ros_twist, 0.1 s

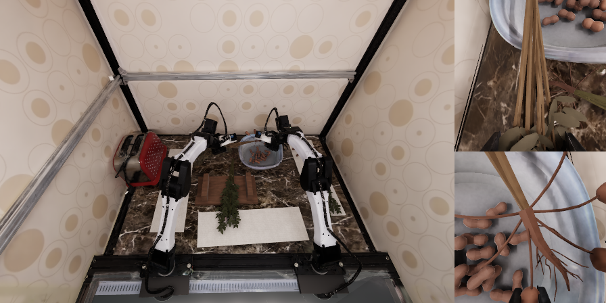R 598 -170 89, 46 33 -82, 88 -27 38, 13. L 560 76 112, 44 -47 -76, -90 -22 -38, 51. Camera -127 67 896, 64 -1 -77, -1 -100 0

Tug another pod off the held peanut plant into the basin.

right_twist: {linear: {x: -0.018, y: -0.043, z: -0.014}, angular: {x: 0.02, y: 0.00, z: 0.02}}
right_gripper: {position: 0.011}
left_twist: {linear: {x: -0.008, y: -0.012, z: -0.002}, angular: {x: 0.00, y: 0.01, z: -0.03}}
left_gripper: {position: 0.012}
